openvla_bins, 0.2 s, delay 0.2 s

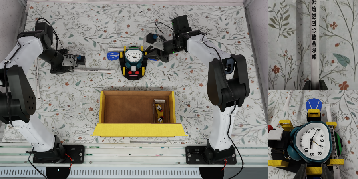R 57 -157 897, -83 16 53, 2 -95 32, 24. L -274 -89 890, 33 29 90, -5 95 -29, 10. Camera 867, 1 -31 -95

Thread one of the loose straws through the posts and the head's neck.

128 128 128 128 128 128 42 132 127 128 129 127 128 20
